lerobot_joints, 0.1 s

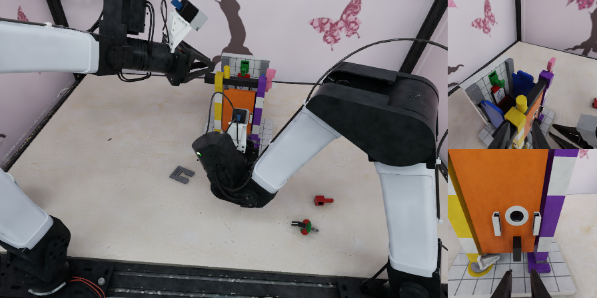R joints 62 117 49 38 68 27, 329 -20 83, 97 -15 -19, -15 -99 2, 21. L joints -18 85 60 1 40 16, 374 64 251, 46 -83 -32, -88 -48 -1, 24. Camera -193 5 543, 72 2 -69, 5 -100 3
{"right_j1.pos": 61.7, "right_j2.pos": 117.1, "right_j3.pos": 48.8, "right_j4.pos": 38.3, "right_j5.pos": 67.9, "right_j6.pos": 27.1, "right_grip.pos": 22, "left_j1.pos": -17.9, "left_j2.pos": 85.2, "left_j3.pos": 60.2, "left_j4.pos": 1.0, "left_j5.pos": 40.5, "left_j6.pos": 16.3, "left_grip.pos": 26}

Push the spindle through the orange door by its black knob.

{"right_j1.pos": 61.9, "right_j2.pos": 116.6, "right_j3.pos": 48.9, "right_j4.pos": 38.0, "right_j5.pos": 67.9, "right_j6.pos": 27.4, "right_grip.pos": 21, "left_j1.pos": -17.9, "left_j2.pos": 85.2, "left_j3.pos": 60.2, "left_j4.pos": 1.0, "left_j5.pos": 40.5, "left_j6.pos": 16.3, "left_grip.pos": 26}
